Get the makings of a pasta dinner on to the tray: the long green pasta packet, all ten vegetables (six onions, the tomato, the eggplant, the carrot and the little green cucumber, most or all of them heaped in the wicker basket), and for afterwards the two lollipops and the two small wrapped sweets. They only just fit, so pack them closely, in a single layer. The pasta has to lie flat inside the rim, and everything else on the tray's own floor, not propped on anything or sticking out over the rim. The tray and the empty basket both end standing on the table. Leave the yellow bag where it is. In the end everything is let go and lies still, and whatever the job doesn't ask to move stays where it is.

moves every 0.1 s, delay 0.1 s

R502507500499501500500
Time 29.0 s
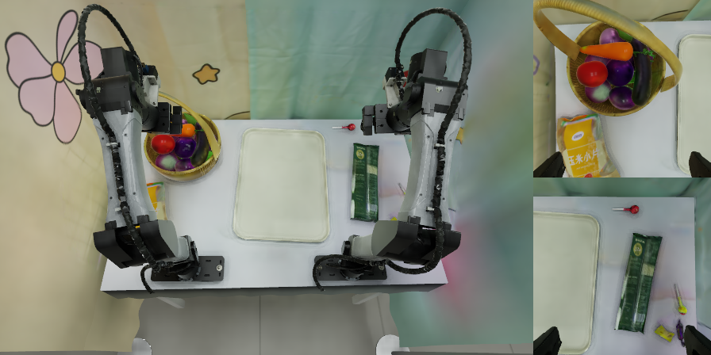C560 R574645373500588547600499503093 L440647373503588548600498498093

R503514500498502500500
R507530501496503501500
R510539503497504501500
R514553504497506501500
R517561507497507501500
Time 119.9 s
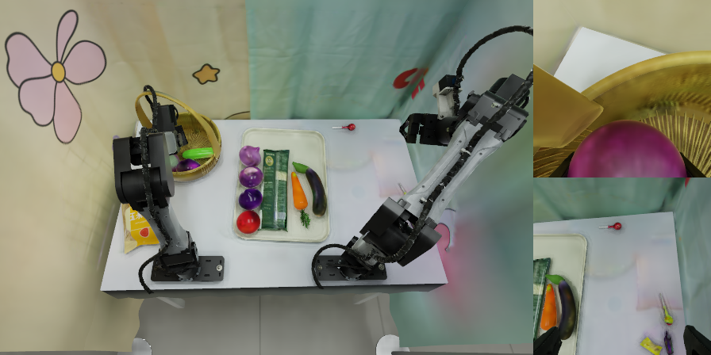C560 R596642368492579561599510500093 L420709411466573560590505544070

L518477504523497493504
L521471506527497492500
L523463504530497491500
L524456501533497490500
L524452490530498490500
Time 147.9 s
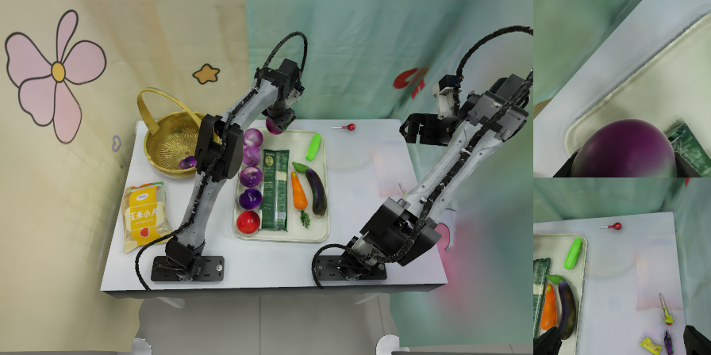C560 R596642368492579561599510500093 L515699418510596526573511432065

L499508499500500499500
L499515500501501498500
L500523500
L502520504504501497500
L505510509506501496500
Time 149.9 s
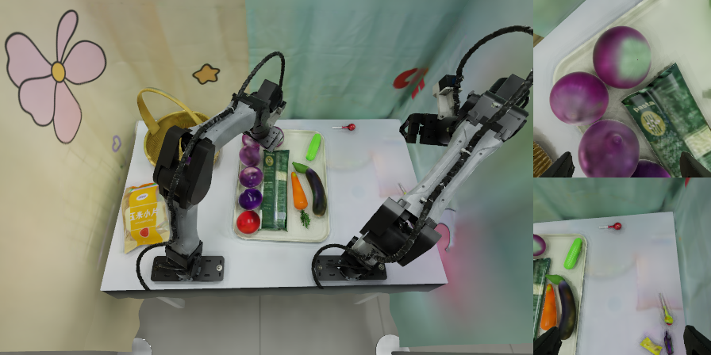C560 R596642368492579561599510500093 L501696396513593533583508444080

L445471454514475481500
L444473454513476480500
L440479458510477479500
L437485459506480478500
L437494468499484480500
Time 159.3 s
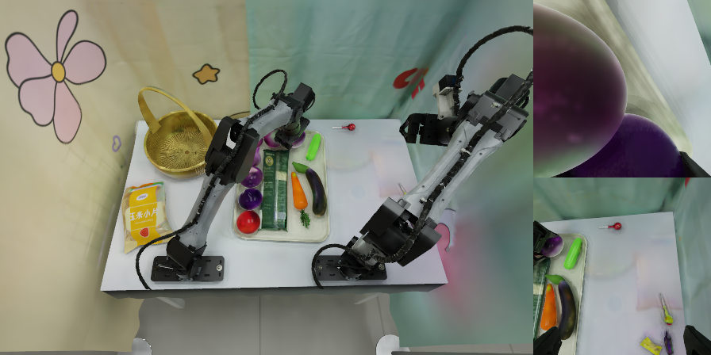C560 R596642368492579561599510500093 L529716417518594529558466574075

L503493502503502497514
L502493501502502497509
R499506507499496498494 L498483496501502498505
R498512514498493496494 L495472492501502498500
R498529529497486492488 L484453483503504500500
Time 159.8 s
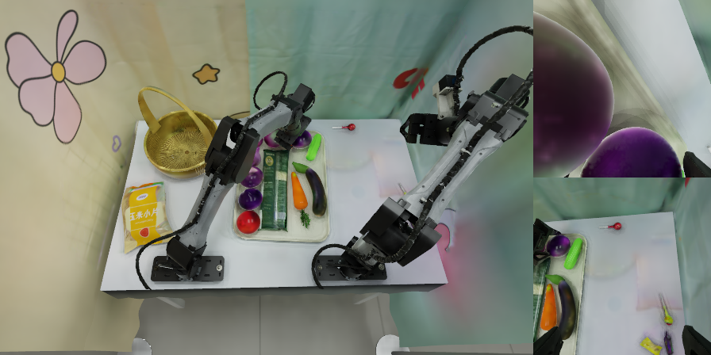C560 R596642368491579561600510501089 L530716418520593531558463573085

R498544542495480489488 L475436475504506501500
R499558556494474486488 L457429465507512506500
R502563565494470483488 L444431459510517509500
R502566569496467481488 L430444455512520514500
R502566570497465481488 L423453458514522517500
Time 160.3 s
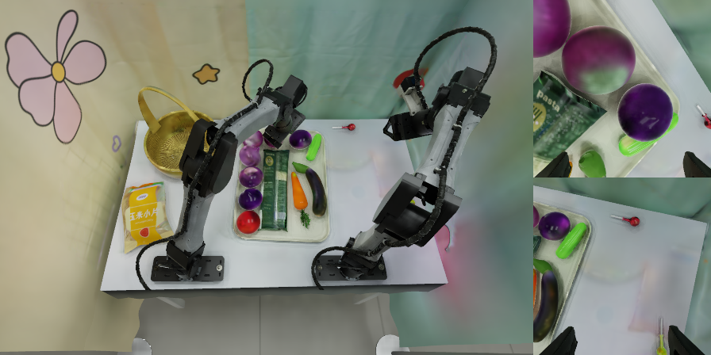C560 R591662386481585549595503532067 L519695405520592535568461563085

R501566569499463483488 L421460461514523518500
R501563569500462484492 L422462461515524519500
R500559571502461485500 L422465461514524519500
R497558569503460487500 L422467460513524519500
R495556560502463489500 L421471461511523517500
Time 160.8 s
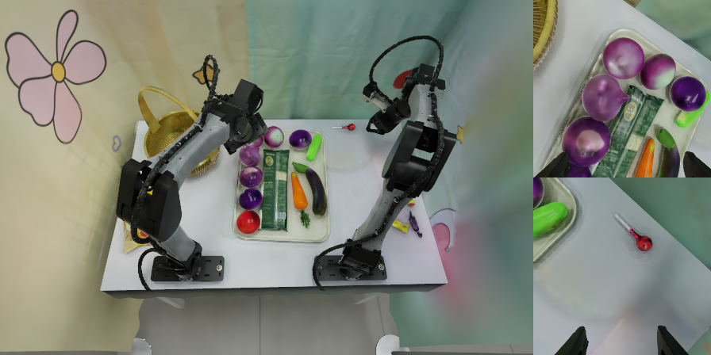C560 R589691413475591532570494572054 L488678388514587547587467536085

R494554550501466492500 L420475461508522515500
R494543531499475494500 L422482462504521511500
R493533517498483496500 L427487463502521508500
R494519502497490498500 L434493465499522504500
R496509498498494499500 L442496467498523501500
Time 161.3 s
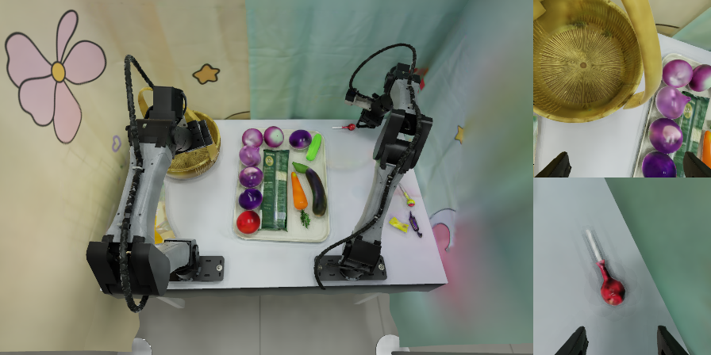C560 R588709431472592527541486590054 L451666376507583555595477522085

R498506496497496499500 L450496471498523498500
R498506496497498500500 L456491477501523497500
R498506496497499500500 L471491484503522496500
R498508495496499500500 L483492488504519496500
R498508495497499500500 L499492494504516497500
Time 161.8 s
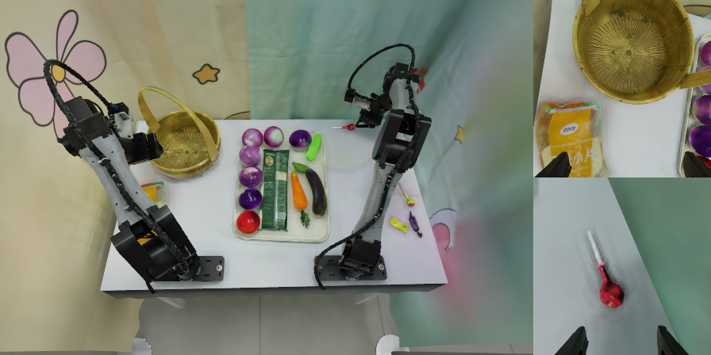C560 R587709432472592526538485591054 L425667366515586548597477512085

R499507496497499500500 L506492497505511498500
R499504498 L508492500505508498500
R499502499 L506493500504505498500
L505493501504503498500
L504493501504502498500
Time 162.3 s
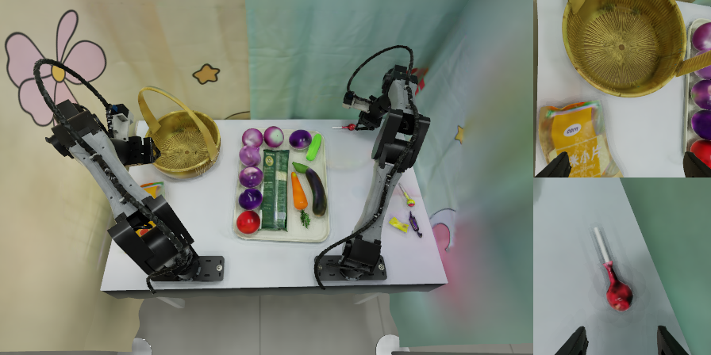C560 R587712430472593523537489592054 L425666364521586547597476501085

R500498501 L503494501504501498500
R501498501 L502495501
L501496501
L501497500
hold
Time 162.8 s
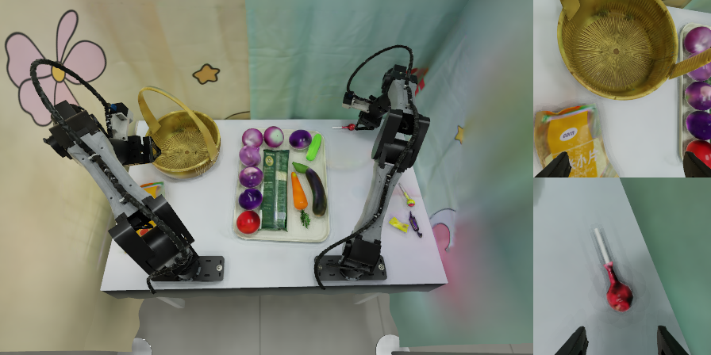C560 R587712431472593523537489592054 L426665364523584549596474499085

hold
hold
hold
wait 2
R497504501500503495494
R493508502500505491494
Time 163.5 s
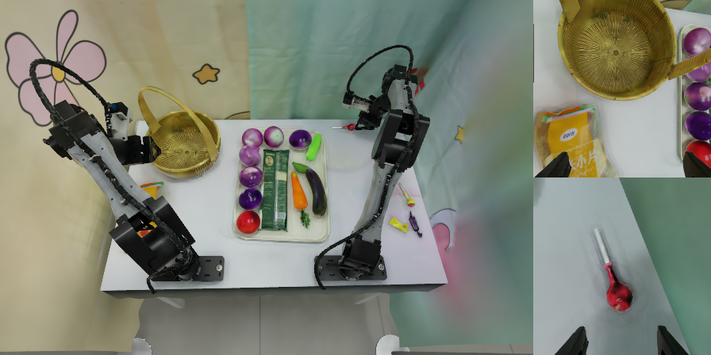C560 R587712431472593523537488592052 L426664364523584550597474499085

R489517505499505491495
R489516510501504493500
R495510514504504495500
R501514509503504498500
R503518503501504499500
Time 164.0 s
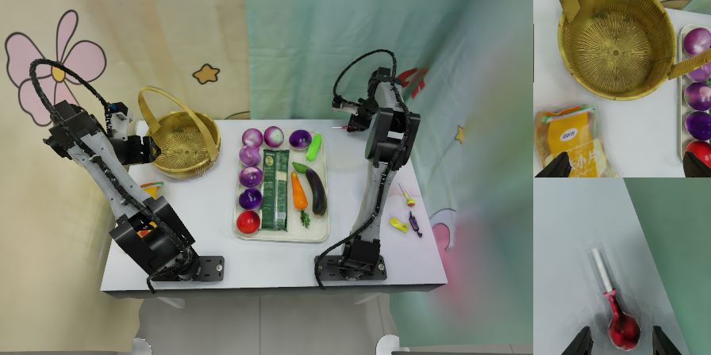C560 R582718433480595522537487592047 L426664364523584550597474499085

R503519500500503500500
R503517500
R502514499
R502513499
R502513497
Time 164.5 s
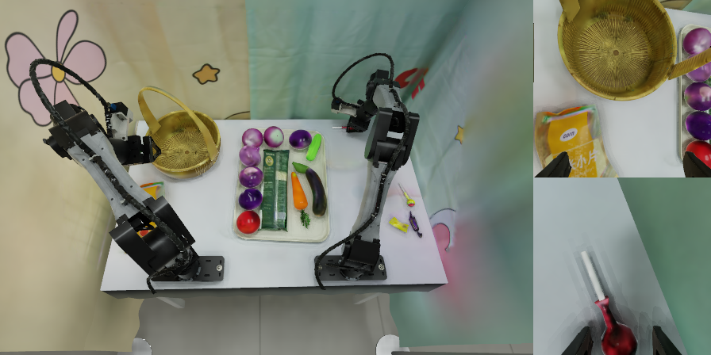C560 R582720434481595524538484591047 L426664364523584550597474499085

R502513497498502500494
R501514496498502500494
R501513496498502500488
R501513496498502501488
R501501496498502501488
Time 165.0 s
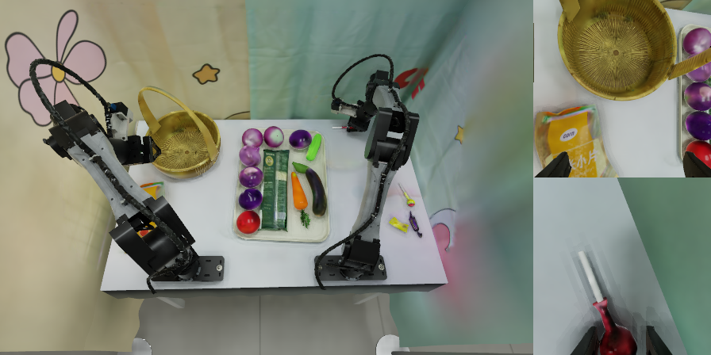C560 R582721434481595524538484591034 L426664364523584550597474499085

R501490496498502501488
R499478492498503500488
R498466489499505500488
R491460477500511500494
R486452467502517499494
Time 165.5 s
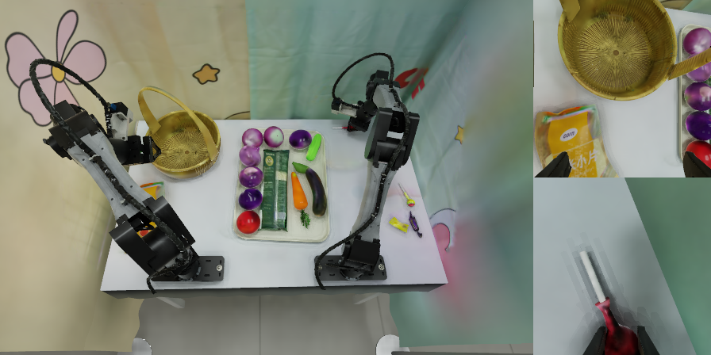C560 R582720431482596521541488590024 L426664364523584550597474499085

R479451459500530499494
R473454462500540499504
R472466467499548500500
R474476466496554501500
R480482469496558500500
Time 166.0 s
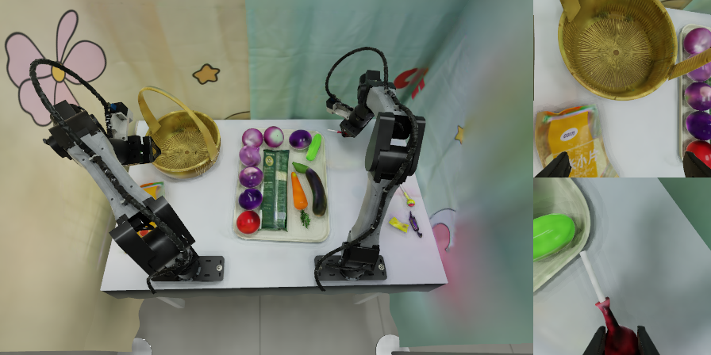C560 R572707414491598520571493570024 L426664364523584550597474499085

R482483469496560499500
R482484466496560498500
R481484463497561498500
R479490461497561496500
R478496460496561494500
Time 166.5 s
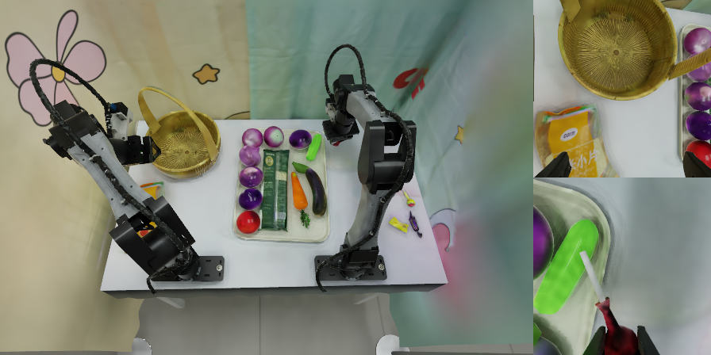C560 R561704403504599513599494513024 L426664364523584550597474499085

R477504462495556492500
R477511463494551491500
R486517471495538491500
R495521479495528492500
R503515486497518494500
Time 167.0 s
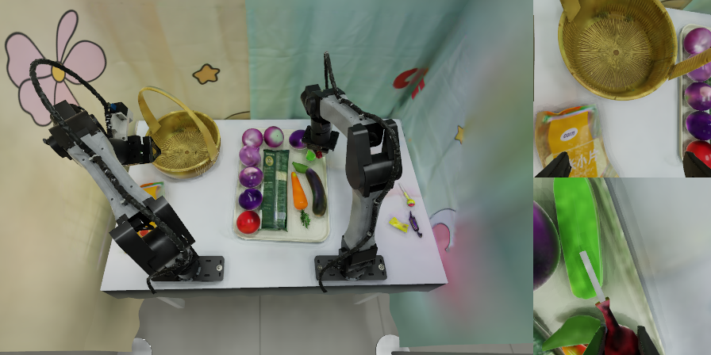C560 R548707392515599501591486460024 L426664364523584550597474499085

R507507492498511495500
R507501494500506496500
R507501495499503496500
R507501495499502496500
R507501495499502496500
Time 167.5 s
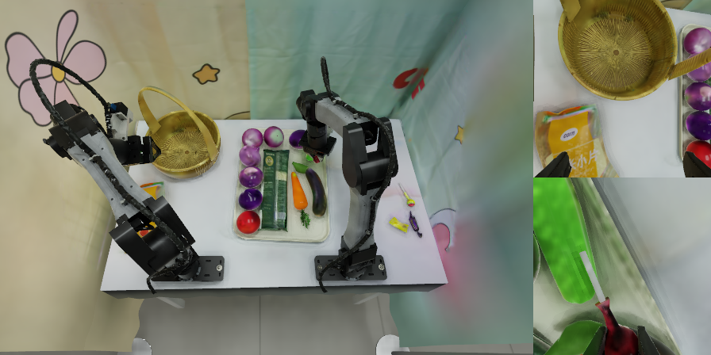C560 R548709390517598498585484450024 L426664364523584550597474499085

R506501495499501497500
R504500496
R502499498
R501498500
hold
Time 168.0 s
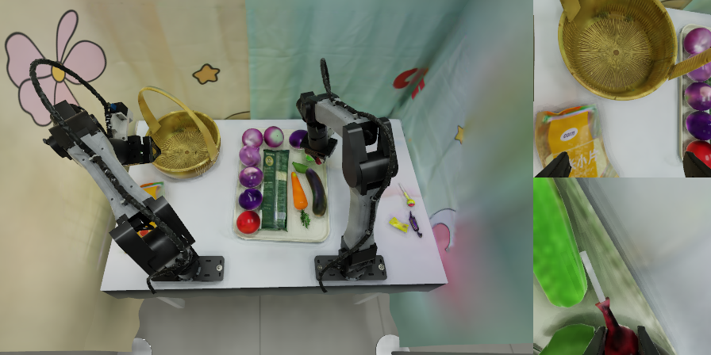C560 R550710389520598497584481450025 L426664364523584550597474499085

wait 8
R501505501504499499500
R503511502508499498500
R502521503509499498500
R500525509510499499500
R498522514510499500500
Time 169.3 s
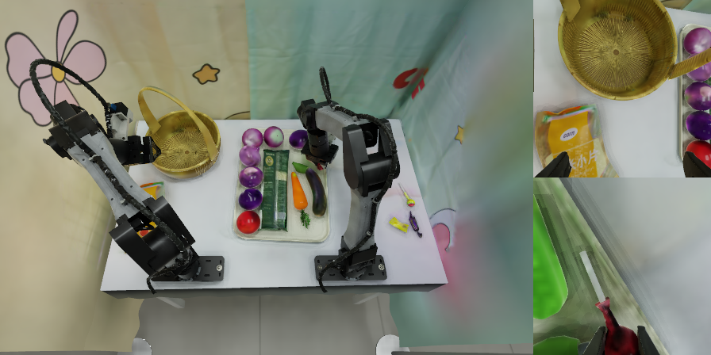C560 R552715386523597498584479450025 L426664364523584550597474499085

R497519514508499501500
R497513513506499501500
R497510510504499501500
R497508506502499500514
R498507503501499500509
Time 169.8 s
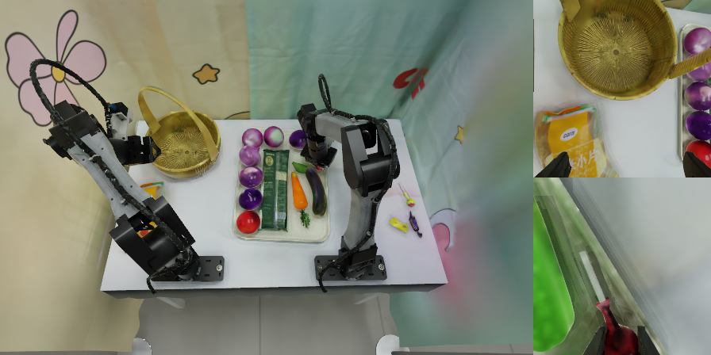C560 R551719389522597505584484448026 L426664364523584550597474499085

R497497502500499500505
R497487502
R498475500499497500500
R500464500500495500500
R512460490498486501500
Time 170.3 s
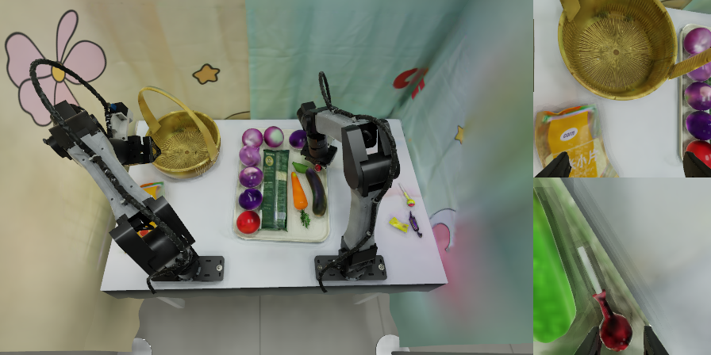C560 R552716389522597503584482449034 L426664364523584550597474499085

R523460480496479501500
R540468464492467501512
R552479451487458500512
R555492444484450500514
R553498446483445501507
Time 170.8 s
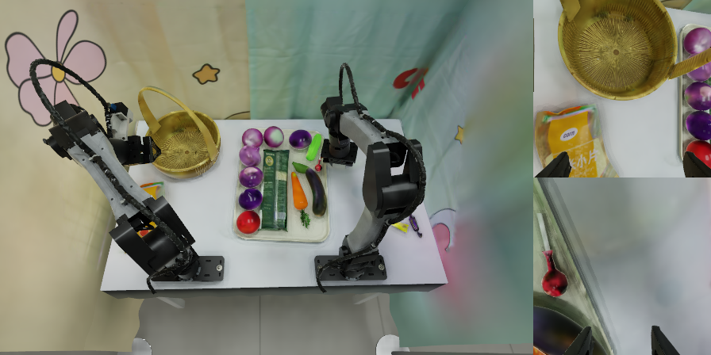C560 R565703378521598504595480476046 L426664364523584550597474499085

R549503450484443503500
R547504453485443504500
R545505456487444505500
R543506458488444505500
R541507461489445506500
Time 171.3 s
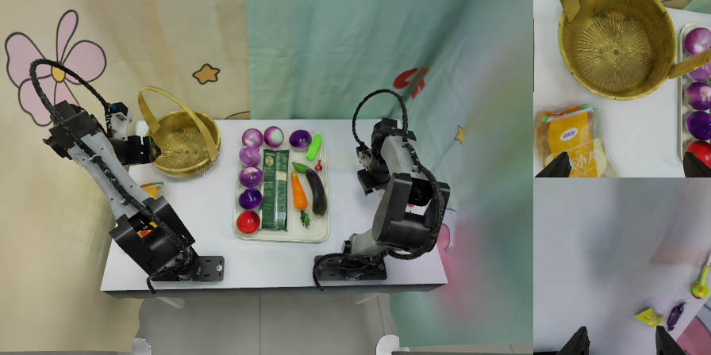C560 R588703355519598495593484533051 L426664364523584550597474499085

R541509464490445506500
R537511470492449507500
R533513475493452506500
R521516487496462505500
R512519495499471504500
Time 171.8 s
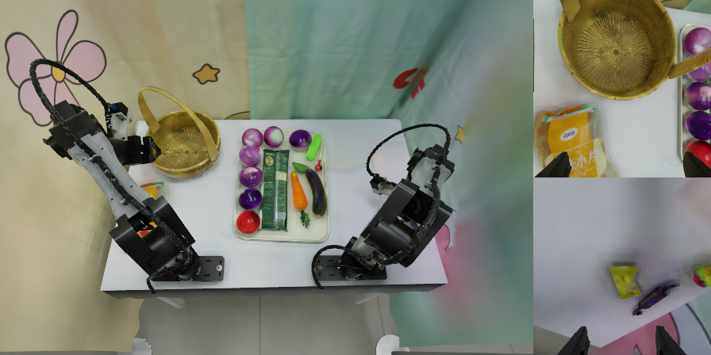C560 R605706337516598489566498575051 L426664364523584550597474499085

R504515503500481503500
R501511506501488503500
R500506507502493503500
R499505506502496503500
R498505505502498503500
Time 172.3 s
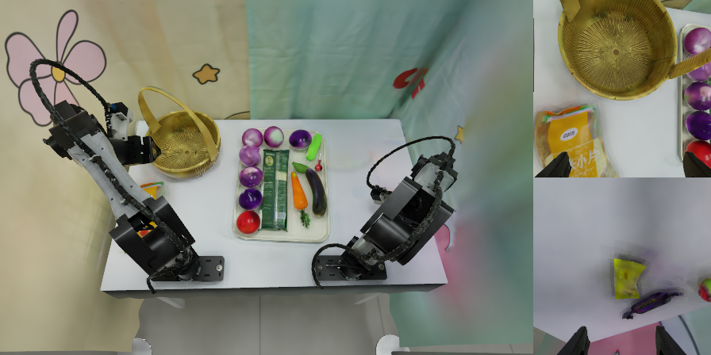C560 R607709336516598490551501586051 L426664364523584550597474499085

R498505505502498503500
R498504504502499502500
R498503502
R499502501
R499501499
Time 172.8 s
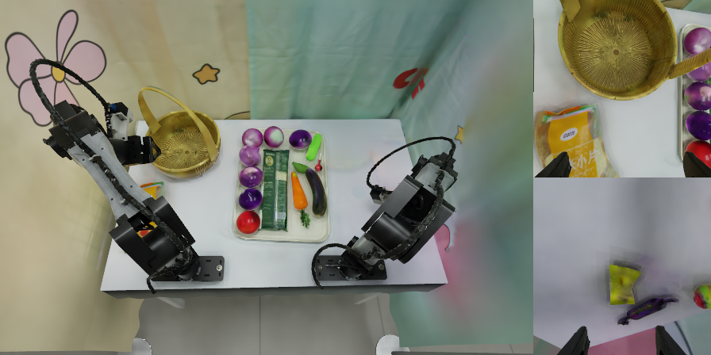C560 R607710337515599492549500587051 L426664364523584550597474499085

hold
hold
R500507501499502500500
R501514503499503501500
R503524502
R505528501
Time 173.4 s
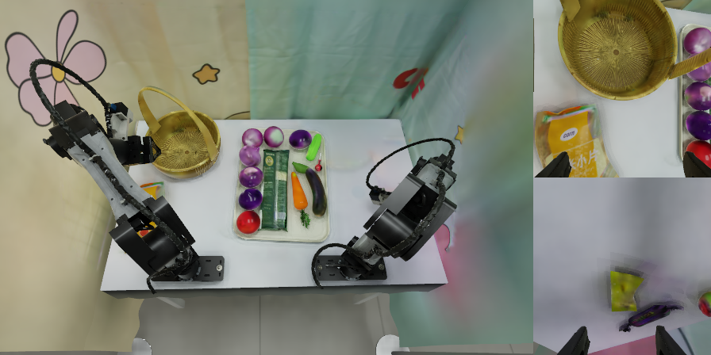C560 R606713337513599491550502587051 L426664364523584550597474499085

R506524501
R507518503502502497500
R507512506503501497500
R506511505502500497500
R505508504
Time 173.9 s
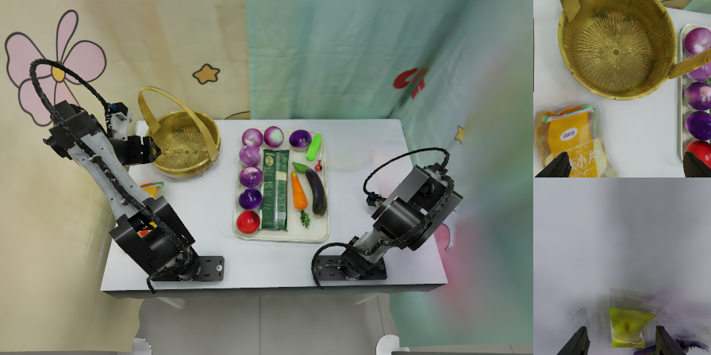C560 R607722336512599490551502586051 L426664364523584550597474499084

R503505503
R503503502
R502503501
R501504501500501499494
R502504501500501499494
R501504500500501500488
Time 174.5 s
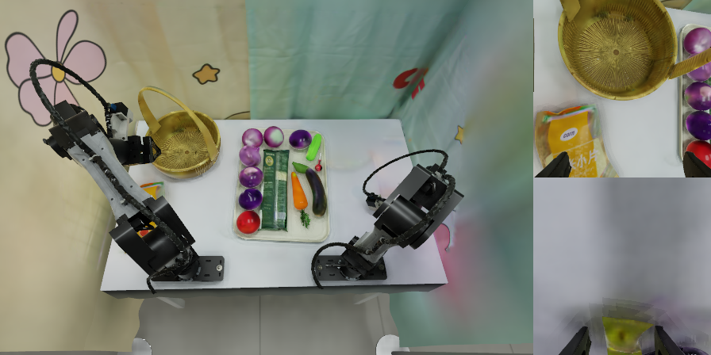C560 R607723337513599491551501586048 L426664364523584550597474499084

R501504500499500500488
R500503499499500500488
R500504499500501500488
R499493499500501500488
R498481499499501500488
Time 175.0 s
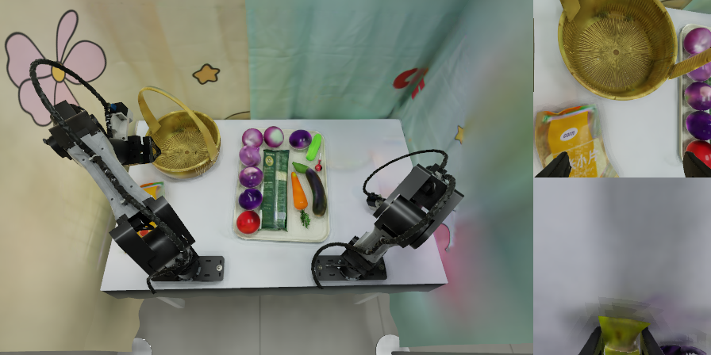C560 R608723337514599491551501586027 L426664364523584550597474499084

R494469500500504501488
R489456501500507500494
R473455502500517500494
R454461501498526503494
R438471496496537505504
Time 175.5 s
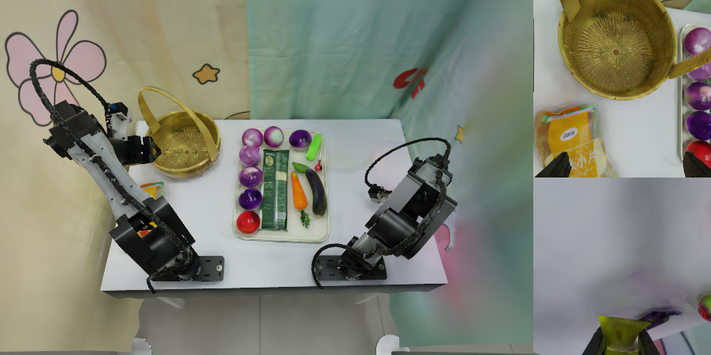C560 R604713339514599492557499582025 L426664364523584550597474499084

R432476493495545505500
R430480491495551503500
R431481491496555502500
R433483490496557501500
R434484490496559500500
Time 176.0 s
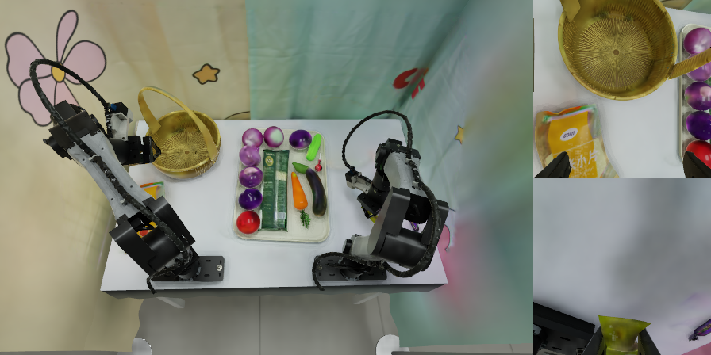C560 R578707340504598483586505551025 L426664364523584550597474499084

R434488490497559501500
R433492490499559502500
R438500489502556504500
R443509487504552506500
R459513492504542506500
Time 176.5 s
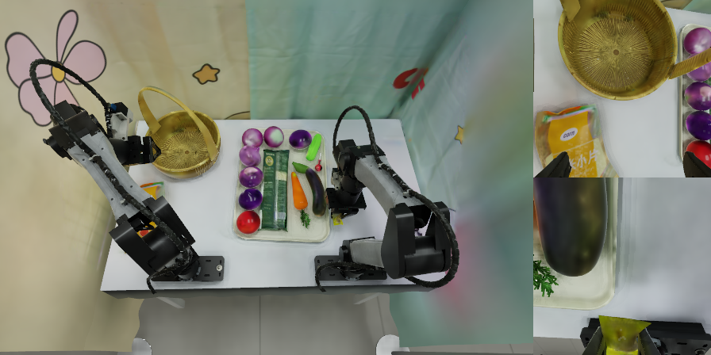C560 R554706336492598482600507496025 L426664364523584550597474499084

R472513500505532505500
R484507507505521504500
R491502508505513503500
R494497508504507502500
R496496507504504501500
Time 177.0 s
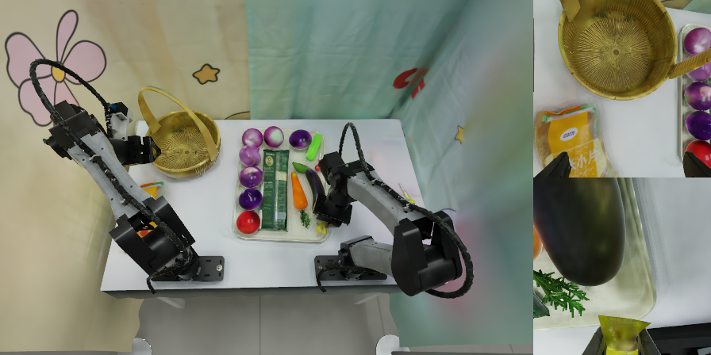C560 R546711334484598488593511466025 L426664364523584550597474499084

R497497505503502501500
R498497504503501501500
R498497503
R499497502
R499498501
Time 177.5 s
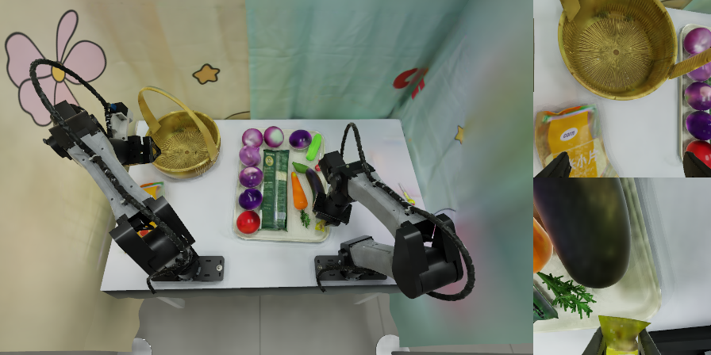C560 R545711335483598491592513464025 L426664364523584550597474499084

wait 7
R500504504500495498500
R500508507501491496500
R500518508501491496500
R501526508501493497500
R502528506502495497500
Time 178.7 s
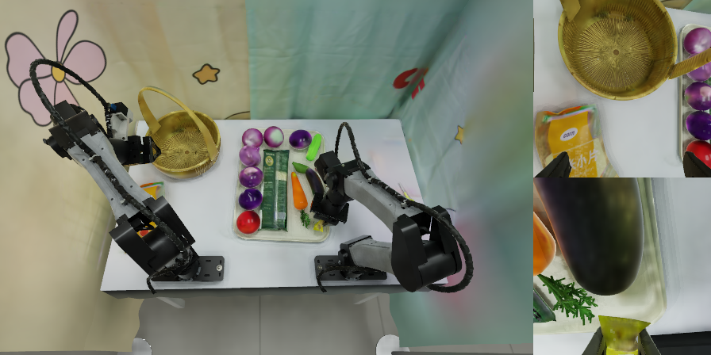C560 R544713336484598489594512469025 L426664364523584550597474499084

R503527501501497498500
R503519501501498498500
R503513502
R503508501500499498514
R504506498499499498509
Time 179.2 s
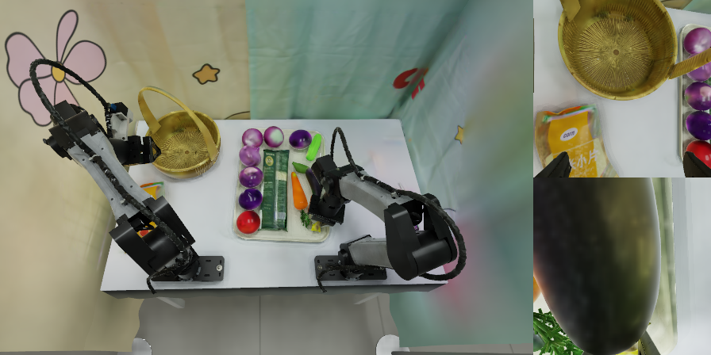C560 R544719337485598491595512472027 L426664364523584550597474499084

R506496496499499498505
R507486495
R513472497498497497500
R517462499497495496500
R536465503494489493506
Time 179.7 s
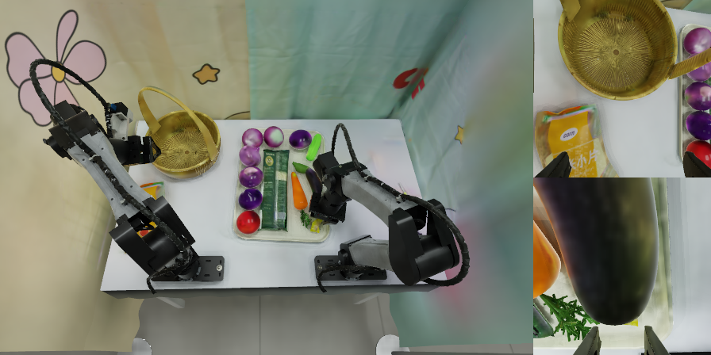C560 R544714339485599492595513473035 L426664364523584550597474499084

R552473502490483490506
R570486505487476487514
R579495508486470485511
R583501512487466486511
R585504517489465486505
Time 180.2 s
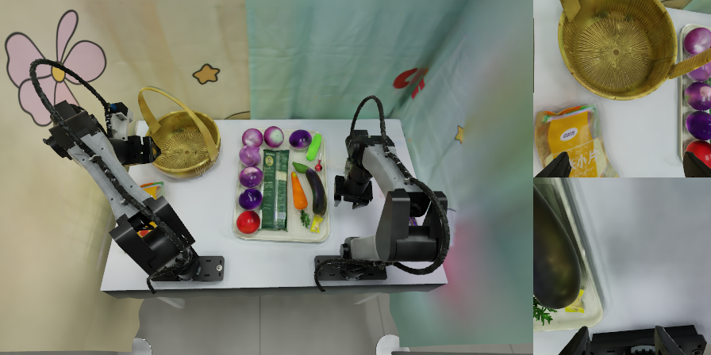C560 R565705346497599484599501486051 L426664364523584550597474499084

R585504520489464487500
R585505524488465487500
R584505526488466488500
R582506525487468488500
R571507519488472490500
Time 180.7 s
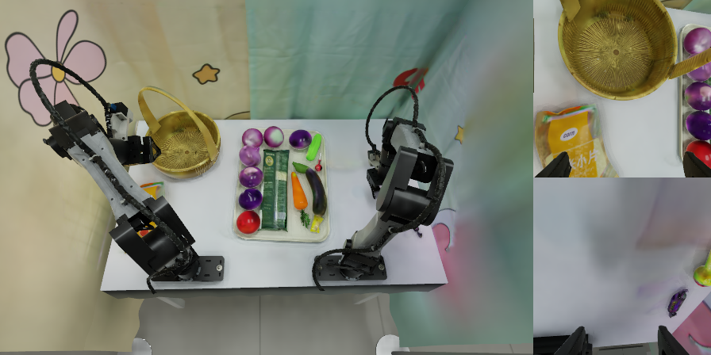C560 R597706356517595476597488521054 L426664364523584550597474499084

R560507514488476492500
R541511505490482494500
R528514499492488496500
R516512496494493498500
R509510494494496499500
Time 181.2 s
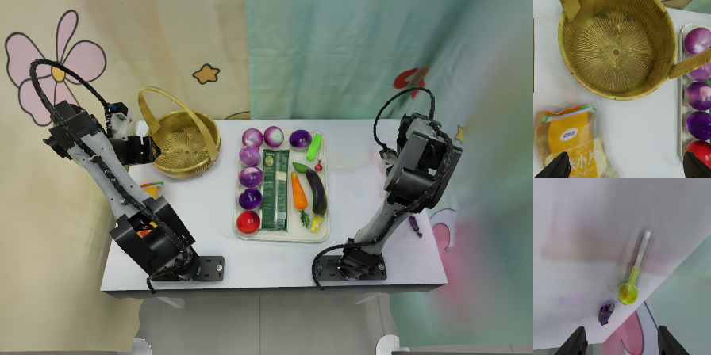C560 R614709362531592474589482542054 L426664364523584550597474499084

R505509492494498500500
R504508492495498500500
R503508492495499500500
R503508492495499500500
R502507491495500501500
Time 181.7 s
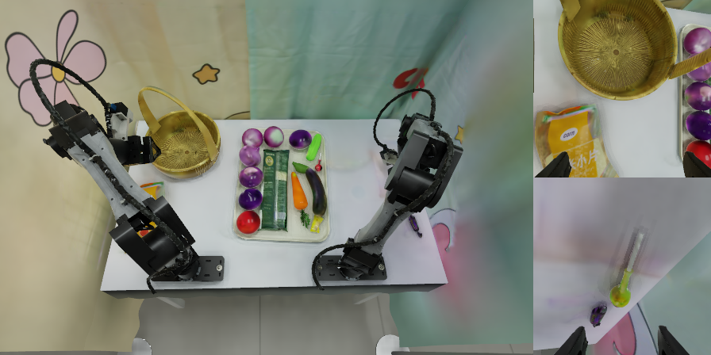C560 R616709362532591474587482545054 L426664364523584550597474499084

R500505493496500501500
R500502496
R499501497
R498501498
R498500498
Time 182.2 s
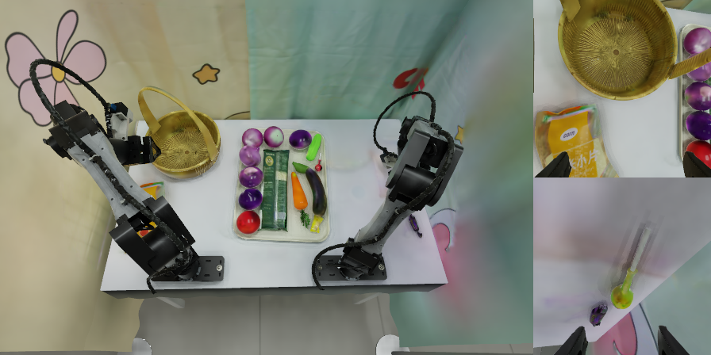C560 R617711360532590471587484546054 L426664364523584550597474499084

R499500499
hold
R503503495505502498494
R506506491511504496494
R513513489512505495489
R521512497515504494492
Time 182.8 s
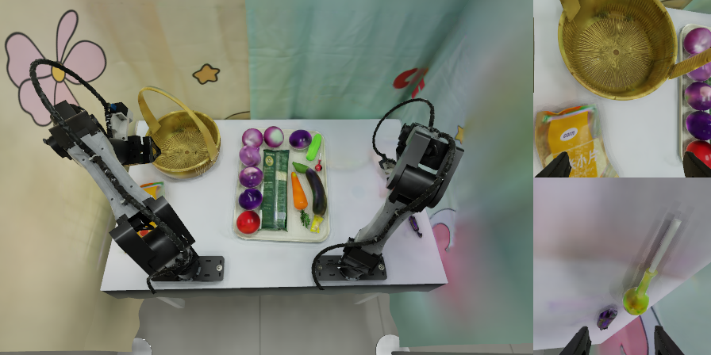C560 R616715355531590469589485544048 L426664364523584550597474499084

R521512509514501494495
R516512513511499496500
R510509516509498497500
R507510515508499498500
R505509510506500499500
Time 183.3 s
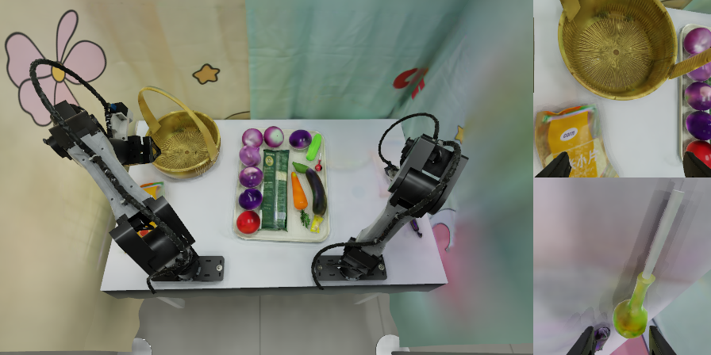C560 R621720353534591476589478540042 L426664364523584550597474499084

R503507508504500499500
R503504508504500499500
R503503508504500499500
R502503507504500500494
R502504507504500500494
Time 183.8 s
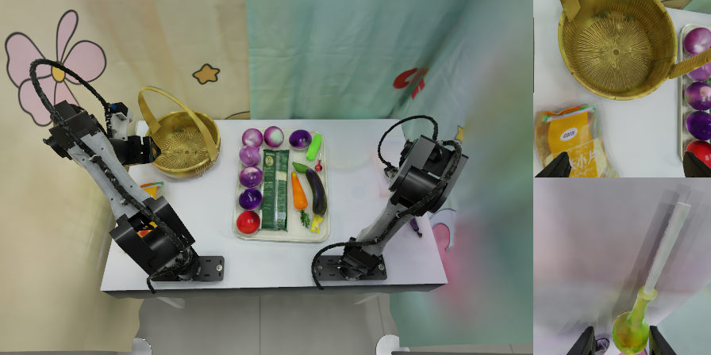C560 R621722353534591476589477540040 L426664364523584550597474499084

R502504507504500500488
R501503507503500500488
R498494508503500500488
R495484509503500500488
R487474509504500500488
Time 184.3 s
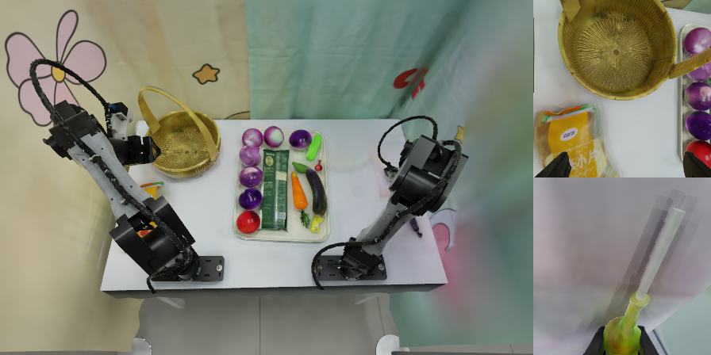C560 R621722353534591476589477540023 L426664364523584550597474499084

R480464509504501500488
R461459505506501500494
R447459498507501500494
R431464486506502502494
R421470474504504504504
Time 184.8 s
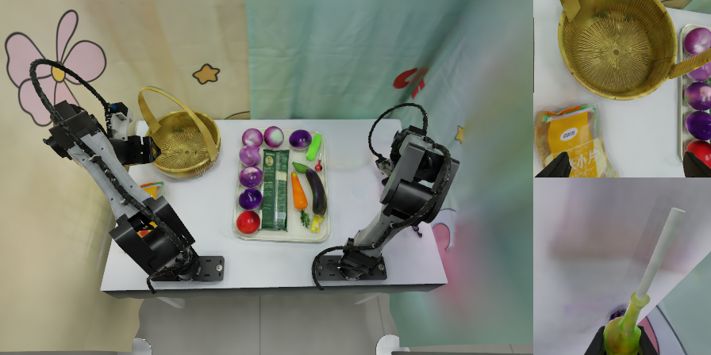C560 R609711356535592481587475542023 L426664364523584550597474499084

R417475467502506505500
R417477465502507505500
R418481462501509505500
R419485460501510505500
R421489459500512505500
